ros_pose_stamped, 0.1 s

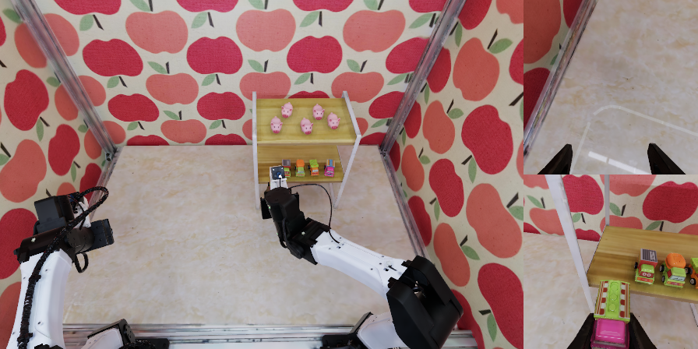R 377 -85 216, 92 14 -37, 15 -99 1, 30. L 260 406 177, 53 17 -83, 33 -95 1, 69. Camera -110 -40 890, 63 -1 -78, -2 -100 0
right_pose: {position: {x: 0.3774, y: -0.0851, z: 0.2161}, orientation: {x: -0.825, y: -0.068, z: -0.560, w: 0.037}}
right_gripper: {position: 0.0298}
left_pose: {position: {x: 0.2597, y: 0.4058, z: 0.1770}, orientation: {x: -0.944, y: -0.160, z: -0.286, w: 0.042}}
left_gripper: {position: 0.0693}

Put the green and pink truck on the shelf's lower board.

right_pose: {position: {x: 0.3903, y: -0.0903, z: 0.2216}, orientation: {x: -0.821, y: -0.056, z: -0.567, w: 0.032}}
right_gripper: {position: 0.0257}
